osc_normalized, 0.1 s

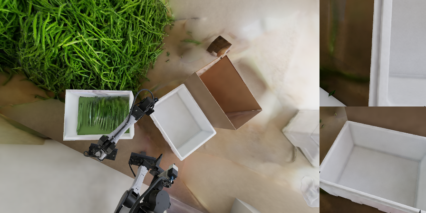R 182 -253 631, 75 -34 -57, -42 -91 0, 78. L 474 -91 302, 35 -27 -89, -63 -78 -1, 80. Camera 362 -82 1232, 14 -10 -99, 25 -96 13

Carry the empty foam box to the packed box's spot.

[0.000, 0.000, 0.000, 0.000, 0.000, 0.000, -0.67, 0.000, 0.002, -0.002, 0.000, 0.000, 0.000, -0.73]
